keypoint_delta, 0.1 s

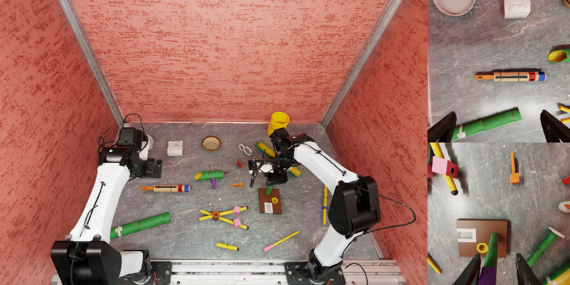R 228 763 429, -24 97 -1, 6 2 100, 36. L -244 678 413, 0 92 39, 100 0 0, 94. Camera 883, 1 77 63, 100 -1 0

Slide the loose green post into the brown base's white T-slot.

R497501506493499499495498508 L500500500500500500500500500
